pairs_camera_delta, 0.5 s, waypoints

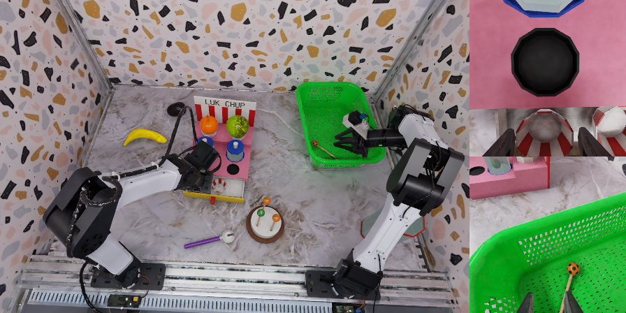R 345 -52 891, -79 4 61, 34 -80 49, 26. L -116 87 889, 4 20 98, 99 12 -6, 53. Camera 843, 2 -53 -85

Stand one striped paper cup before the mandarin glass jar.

R: position x=+0 y=+0 z=+0 grip=+1 | L: position x=-1 y=+3 z=+5 rotation rx=-0.7 ry=-0.5 rz=+0.4 grip=-7
